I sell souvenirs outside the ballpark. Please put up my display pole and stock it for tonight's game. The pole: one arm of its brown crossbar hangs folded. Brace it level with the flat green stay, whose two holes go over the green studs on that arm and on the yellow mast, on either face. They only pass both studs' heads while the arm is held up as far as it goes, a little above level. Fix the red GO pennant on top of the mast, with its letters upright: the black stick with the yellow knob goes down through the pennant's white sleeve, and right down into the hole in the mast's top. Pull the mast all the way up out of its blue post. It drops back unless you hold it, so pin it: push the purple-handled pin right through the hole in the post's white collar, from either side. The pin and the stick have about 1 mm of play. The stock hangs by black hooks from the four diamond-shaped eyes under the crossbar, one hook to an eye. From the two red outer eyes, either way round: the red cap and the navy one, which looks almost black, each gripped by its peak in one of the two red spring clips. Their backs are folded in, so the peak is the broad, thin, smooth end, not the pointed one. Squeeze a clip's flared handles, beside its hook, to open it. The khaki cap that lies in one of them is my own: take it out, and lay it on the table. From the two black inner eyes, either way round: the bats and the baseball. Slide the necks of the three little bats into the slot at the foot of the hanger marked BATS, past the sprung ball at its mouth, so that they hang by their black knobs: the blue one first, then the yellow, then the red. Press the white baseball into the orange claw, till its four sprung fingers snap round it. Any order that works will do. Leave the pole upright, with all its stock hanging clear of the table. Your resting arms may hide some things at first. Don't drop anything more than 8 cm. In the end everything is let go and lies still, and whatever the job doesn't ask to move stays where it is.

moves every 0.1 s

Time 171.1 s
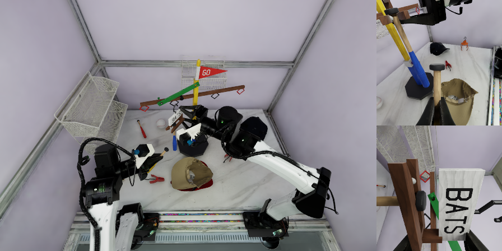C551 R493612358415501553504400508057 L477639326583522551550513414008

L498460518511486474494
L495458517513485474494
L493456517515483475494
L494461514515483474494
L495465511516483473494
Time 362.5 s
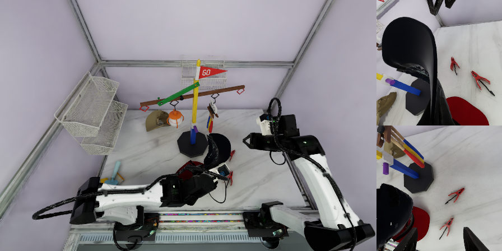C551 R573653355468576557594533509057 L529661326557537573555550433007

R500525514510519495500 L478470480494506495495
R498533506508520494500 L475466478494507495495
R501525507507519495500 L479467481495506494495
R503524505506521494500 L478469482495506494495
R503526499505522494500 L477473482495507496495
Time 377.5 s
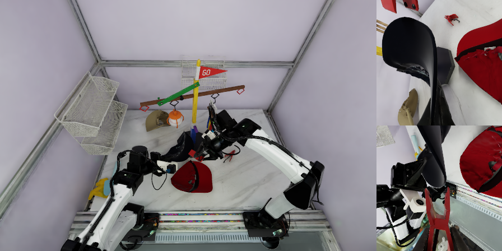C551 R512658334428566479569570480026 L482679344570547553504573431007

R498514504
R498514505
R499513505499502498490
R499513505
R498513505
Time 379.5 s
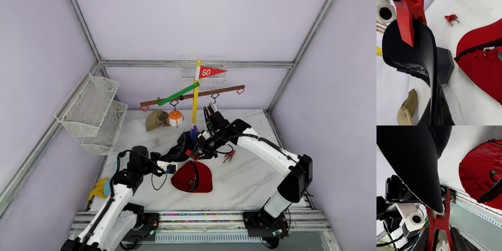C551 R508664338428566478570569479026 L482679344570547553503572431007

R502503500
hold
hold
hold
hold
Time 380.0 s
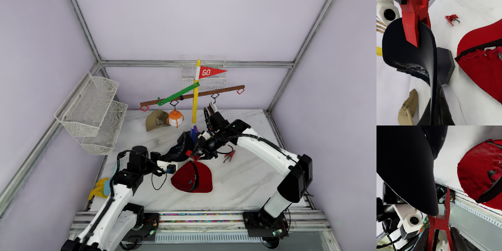C551 R508665338429566478570568479026 L482679344570547553503573431007

R500499500501501499537
R500499500500500500537
R501499499500500499522
R501499498
hold
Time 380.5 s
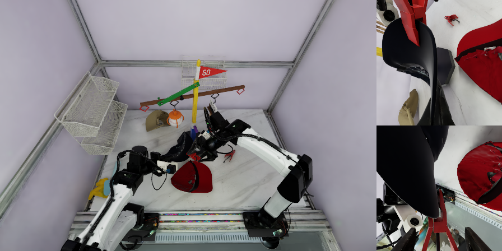C551 R508665339429567479570568479061 L482679344570547553503573432007

hold
R512487495498497500500
R524474492497495500500
R525472497499496501500
R519478499500497502500
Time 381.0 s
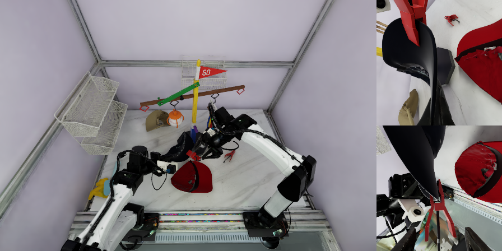C551 R514660340430568478571567478061 L482679344570547553503573432007

R512489497499497501500
R508491497499498502500
R505488500501498503500
R504488503501499503500
R504487503502499503500
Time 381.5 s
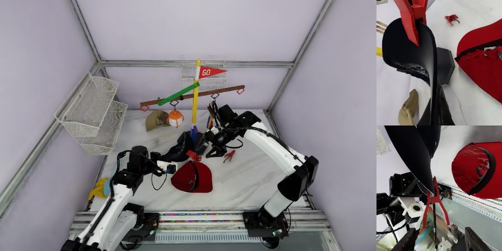C551 R517658341431569478572566477061 L482679344570547553503573432007

R503490503501499503500
R502493501501499503500
R500495500500498503500
R499495499500498503500
R499495499500498503500
R498494499500498503500
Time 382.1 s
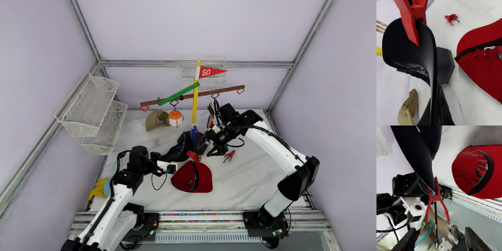C551 R518657341430569479572566477061 L482679344570547553503573431007

R498495499500498503500
R498495499500498503500
R499497499
hold
hold
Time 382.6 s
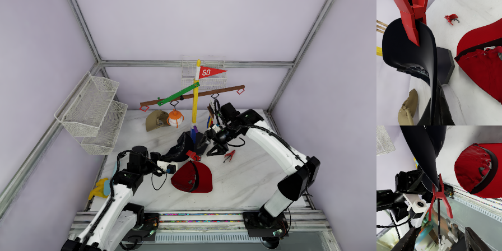C551 R518656341429567478570568479061 L482679344570547553503573431007

hold
hold
hold
R491503504503502503500 L495504486496500497495
R483504506506503507500 L491508472491500494495
R476505509509504511500 L489511459487500491495
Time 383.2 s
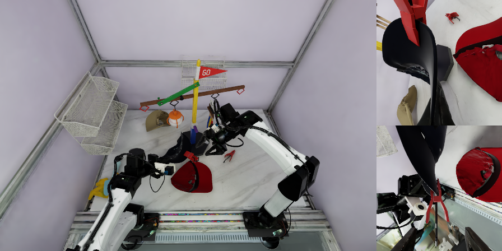C551 R516658343427565480568570479061 L479679341569546556508572431007

R478500507509504511500 L495511461487503491495
R478497509514506515500 L490509462485500487495
R478499513517508518500 L483504463485496484495
R483499511515507515500 L486503468487497486495
R480496514516507517500 L494491483490497485495
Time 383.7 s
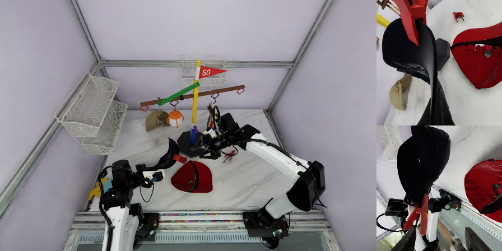C551 R511664344418556490557580483061 L469680332567542561527563427007

R477494516519508519500 L500481497492497484495
R481495512517508517500 L500476504495496486495
R479493513519509519500 L493476510494490486495
R477489516521510523500 L490478514494487485495
R476494516523511525500 L488478515492485483495
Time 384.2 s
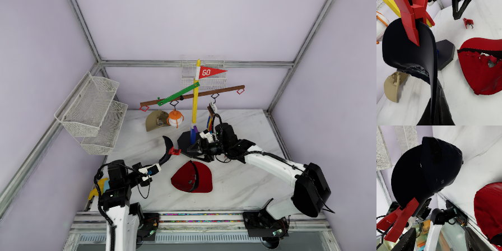C551 R505670346409542503542590493061 L466676334564538566546550427007

R475495516523512527500 L487477515491483481495
R476499515522510526500 L487476515490483481495
R476506513519509524500 L486475516490482481495
R484498513515507517500 L485474517491481481495
R491483512513505513500 L484475517491480481495
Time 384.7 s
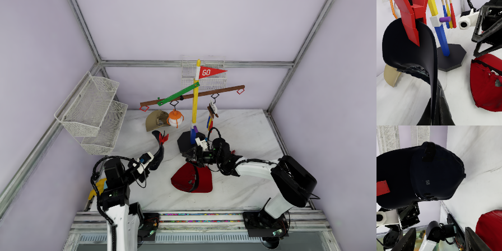C551 R497681348404524513525597506061 L461671339557534575571526435007

R496471511511504511500 L487476516491481481495
R498474508509504509500 L490475515491483482495
R498480506507503507500 L490475516493485484495
R499483506505503506500 L491476516494487486495
R499485505505503505500 L492480513497490491495
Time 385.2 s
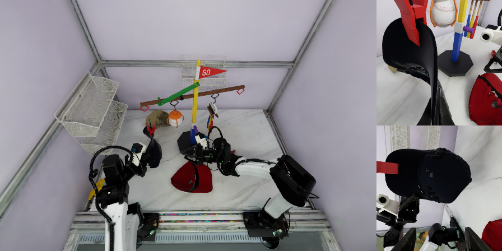C551 R496677349403519514520597511061 L457667344547534582586501450007

R499486505504503505500 L494483513500494495495
R499488504504503504500 L496486512502497498495
R500491504502503503500 L496486513503499500495
R500495503 L497486513504500501495
R501497501 L497484513505501502495
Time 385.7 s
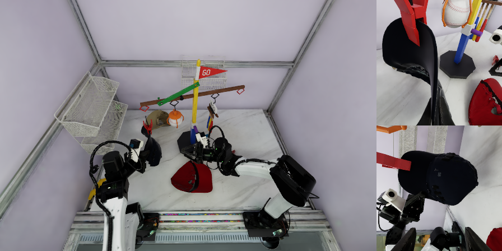C551 R496674351403514518517598514061 L455668347545535582588494454007

L498483512506501502495
L499483511506501503495
L500482508506501503495
L500482506506501503495
L500483505506501502495
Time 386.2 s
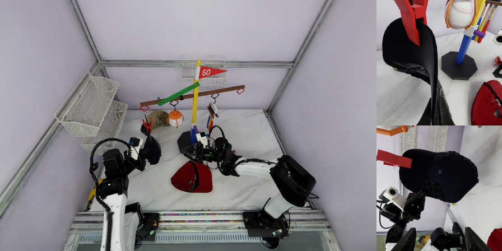C551 R496674351403514518517598514061 L454667350545535582589494454007

L500484504506501502495
L501485504505501502495
R500502499 L501485503505502502495
R500503499 L501487503504501502495
R500503499 L501491502503501502495
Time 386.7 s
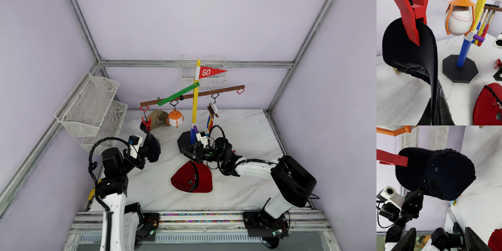C551 R496673351403514518516598514061 L454664350545532583589497454007

R500503499 L501496500
R500503499
R500503499
R500503499
R500503499
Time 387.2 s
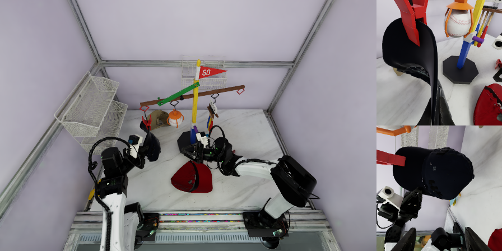C551 R496673351403514518516598514061 L454663351545532584588498453007

R500503499
R500502499
R500502499
L501502500
L501502500
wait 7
L498499502501499500495
L498498505
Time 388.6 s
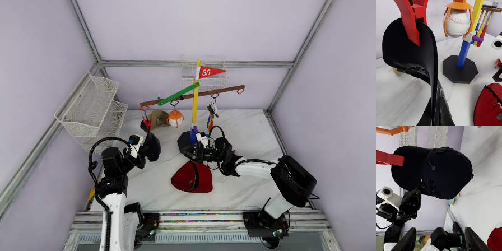C551 R497674351403514518517598513061 L455663351545532583588499453007

L497497507
L497495510502499500495
L496492511504499500495
L497490509505499500495
L497489508505499500495
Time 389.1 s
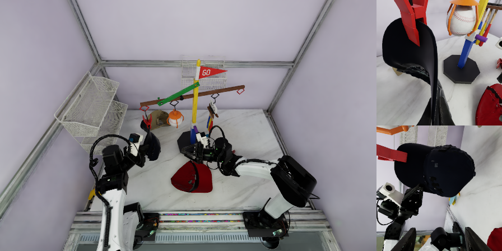C551 R496674351403514518517598513061 L454664353545533583588497453007

L497490509505499500495
L497492510504499501495
L497494510504500501495
L496495510504499501495
L495495509505499501495
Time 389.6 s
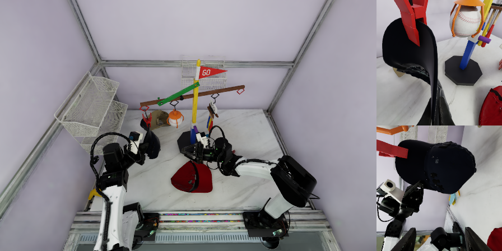C551 R496674351403514518517598513061 L453665356545533583588497453007

L495495508505499500495
L496498507504499500495
L497501505503499500495
L498503504
L498507502
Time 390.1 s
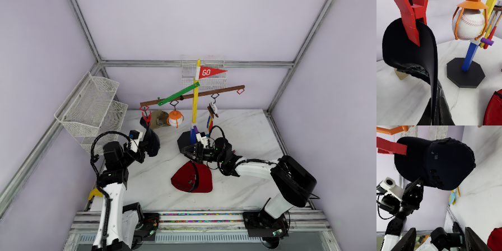C551 R496674351403514518517598513061 L453664358545531584588499453007

L498511501
L498512501
L498512500
L498511500
L498513500
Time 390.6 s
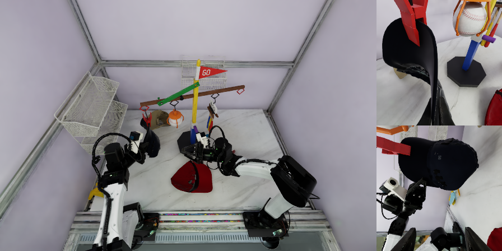C551 R496674351403514518517598513061 L453667358545532584588499453007

L498511500
L498507500
L498506500
L499506500
L499506500
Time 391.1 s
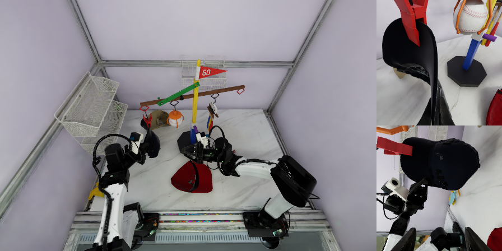C551 R496674351403514518517598513061 L452668358545531584588499453007

L498506500
L499505499
L499504499
L499503499
L499503499
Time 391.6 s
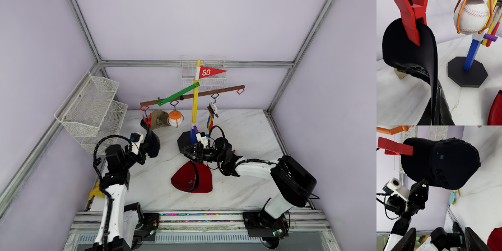C551 R496674351403514518517598513061 L452669359544530585589500454007

L499503499
L500503499
L500503499
L500503499
L500503499
L500503499
L500503499
L500502499
L501502499
L501503499
L501502499
L501502499
L501502499
L500502500
L500502500
L500502500
L500502500498500500529
L500502500498500500529
L500500500499500500520
L500494502
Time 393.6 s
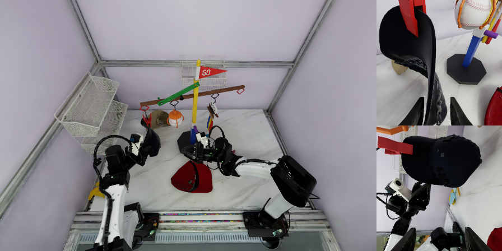C551 R496674351403514518517598513061 L452671357544533583589497454034

L500493502503500501500
L499493503503500501500
L497488492503502501500
L496484484504503502500
L496482478503505502500
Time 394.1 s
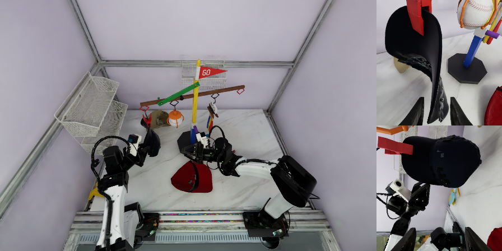C551 R496674351403514518517598513061 L450669356543533584590497456034

L501483478503507502500
L501490481501506501500
L500496484500505500500
L499499486499503500500
L499497488
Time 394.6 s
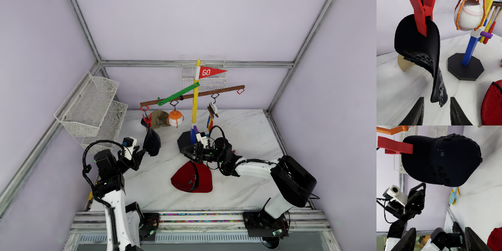C551 R496674351403514518517598513061 L447667350543532584589498455034

L500494489501503501500
L499494490
L499494490501502500500
L500494492502502500500
L503494494502503500500
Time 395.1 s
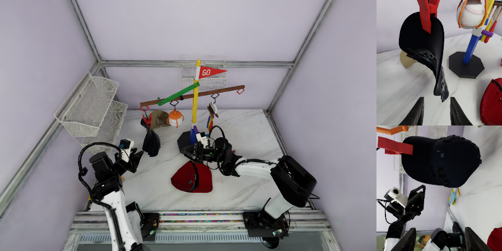C551 R496674351403514518517598513061 L445666347542533585590497457034

L505494496502504501500
L505495497502504501500
L504494497502503501500
L503494498502503501500
L503495498502502501500
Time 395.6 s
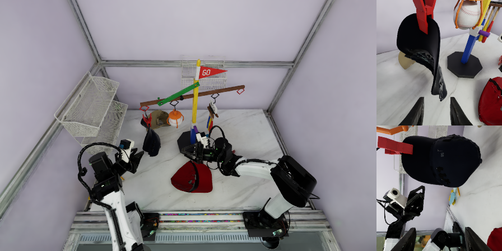C551 R496674351403514518517598513061 L446666347544532584589498455034

L502496499
hold
hold
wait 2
R502507502499505493500 L508503493497500508500
R504515503498509486500 L516506486494499516500
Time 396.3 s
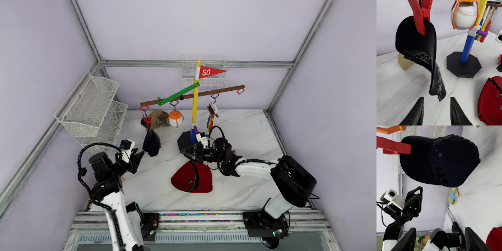C551 R496675350403517519520597512061 L448665346544534583588500453034

R505513503497514480500 L525501482493499522500
R507504505497517478500 L524497481493498525500
R507496508497519477500 L520496483495496525500
R509495509496521477500 L514500486495493525500
R512505509495521474500 L512507488497492525500
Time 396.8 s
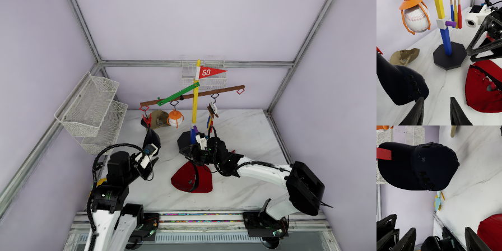C551 R496675349415540533544590504061 L467659336546547575574526438034

R516514508494521473500 L508508492499490526500
R522515509494522472500 L506511496502489526500
R526515509494523472500 L505513500504489526500
R528515509494522474500 L504520500506491524500
R530518509494521475500 L505524500507493521500
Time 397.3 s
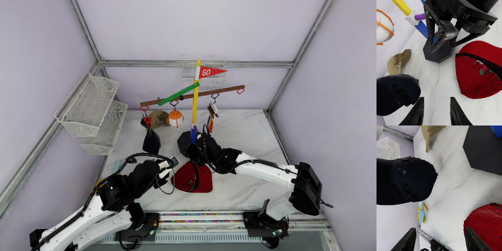C551 R500676350437563546566574489061 L479664328539558571555547431034

R530519508495518479500 L502522501506493516500
R533518508496517480500 L506528499506496517500
R535516509496517480500 L512531495506500518500
R529511508497515484500 L509526497506499515500
R534510512498516484500 L510526495506500515500
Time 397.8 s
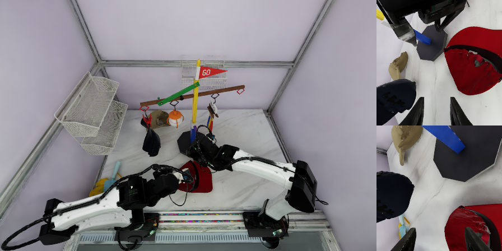C551 R509680352459576551577558475061 L486673324532563571537560430034

R543512516498518482500 L512525494507500514500
R539511516498517484500 L511521494507500512500
R543512516498517484500 L515520492507501512500
R547513514498517483500 L519515490508501511500
R542511512498515485500 L517510491508501509500
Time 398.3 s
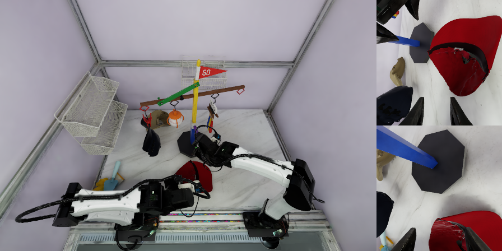C551 R520684355479582553581545463061 L495683318526567570516568429034

R544514510498515484500 L519508490507501509500
R547518509497515483500 L518507489507501509500
R550519508497515482500 L519508487508502510500
R554521508497516480500 L520512483508504513500
R556521507497516479500 L521512483508504515500
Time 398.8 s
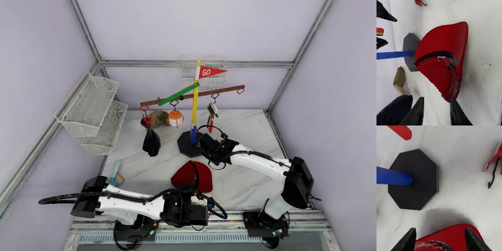C551 R533689358499586552581531451061 L505689309522569569497571430034

R552519506497515480500 L520509485508503513500
R551517507497515481500 L521509484508504512500
R550516506498514482500 L521509484509505512500
R551516506497514481500 L524509483509506513500
R553517505497515481500 L518517498509504511500
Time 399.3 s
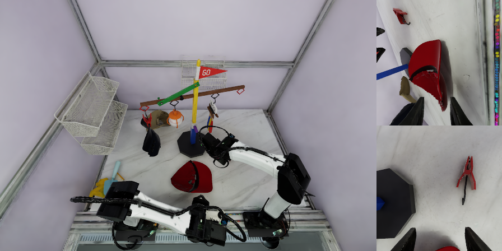C551 R547695361519586548577517439061 L518694300518571568479571433034

R551516506497514481500 L510522512508501509500
R548514504497513482500 L503524521508500508500
R538510501498510485500 L501519520508500507500
R530511502498508488500 L498512514507501506500
R526512502499506490500 L496504508506501504500
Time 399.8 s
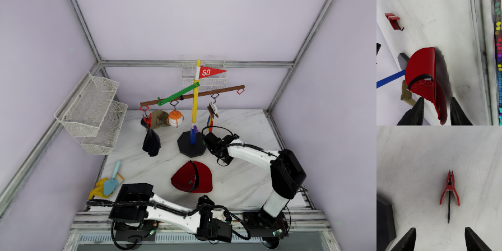C551 R557700364533584543572507431061 L522700302515571569474570434034

R524514504499506491500 L494501507505500503500
R522513504499505492500 L493501507505499503500
R519510505500504493500 L493500507505499503500
R518509504500503493500 L493500506505499503500
R518509503500503493500 L493499506504499503500
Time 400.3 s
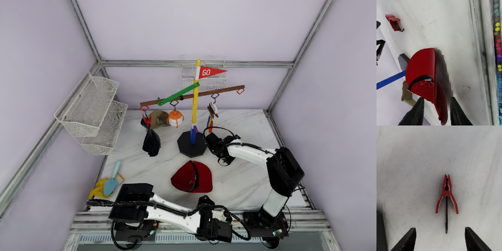C551 R560704365535584542570506429061 L522700302516571569473570434034

R517509503499503492500 L493499506504499503500
R517509503499503492500 L493498506504499503500
R516506502499502492500 L493498506504499502500
R516503500499502493500 L493498505504499502500
R516502499499502493500 L494498506504499502500
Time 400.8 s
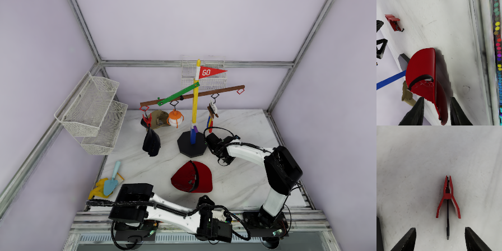C551 R560706367536584542570506429061 L522700302515571569472570434034

R516501499499502493500 L494498506504499502500
R515501498499502493500 L494498505504499502500
R515500498499502493500 L495498505504499502500
R513501497499502493500 L496499504503499501500
R510501498499502495500 L497500503
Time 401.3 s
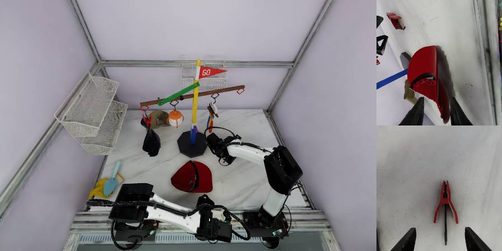C551 R562706367539582542569504428061 L521700303514569571472571436034

R506501498499501496500 L498501502
R504501498 L498501501
L498501501
L499501500
hold
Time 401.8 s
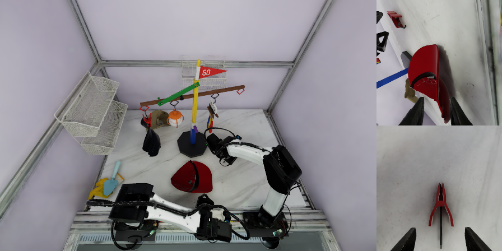C551 R564706367542581541569501428061 L521700304514568572472572437034

hold
hold
R499512504501500502500 L505511510500502498500
R499523509503501503500 L511520520500503495500
R498522509503501503500 L512518518500504495500
